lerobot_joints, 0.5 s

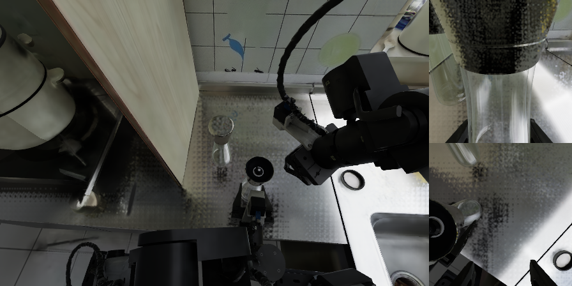R joints 14 72 69 -70 -5 -27, 244 -152 379, 26 16 -95, 66 -75 6, 56. L joints -80 127 34 78 -77 -15, 219 -71 242, 100 -5 -6, -5 -100 0, 55. Camera 61 0 747, 51 7 -86, 8 -100 -3
{"right_j1.pos": 14.4, "right_j2.pos": 71.9, "right_j3.pos": 69.5, "right_j4.pos": -70.5, "right_j5.pos": -5.3, "right_j6.pos": -27.2, "right_grip.pos": 60, "left_j1.pos": -80.0, "left_j2.pos": 127.4, "left_j3.pos": 34.0, "left_j4.pos": 78.2, "left_j5.pos": -77.0, "left_j6.pos": -14.7, "left_grip.pos": 59}

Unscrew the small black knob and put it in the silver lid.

{"right_j1.pos": 28.8, "right_j2.pos": 80.9, "right_j3.pos": 82.3, "right_j4.pos": -81.7, "right_j5.pos": -1.0, "right_j6.pos": -13.6, "right_grip.pos": 48, "left_j1.pos": -80.0, "left_j2.pos": 127.4, "left_j3.pos": 34.0, "left_j4.pos": 78.2, "left_j5.pos": -77.0, "left_j6.pos": -14.7, "left_grip.pos": 16}
